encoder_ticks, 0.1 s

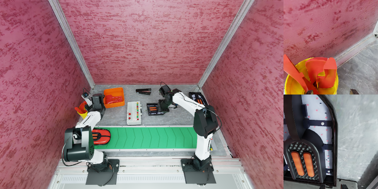R joints 26 114 93 -58 -12 109, 366 -86 103, 8 27 -96, -98 -13 -12, 16. L joints 6 85 48 1 -44 -24, 377 459 177, 52 74 -43, 81 -59 -4, 39. Camera -120 67 892, 64 -1 -77, -1 -100 1
2346,3344,3106,1393,1906,3287,16,2113,3019,2597,2065,1553,1776,39

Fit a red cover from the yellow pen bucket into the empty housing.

2346,3344,3106,1393,1906,3287,16,2111,3023,2595,2063,1548,1774,40
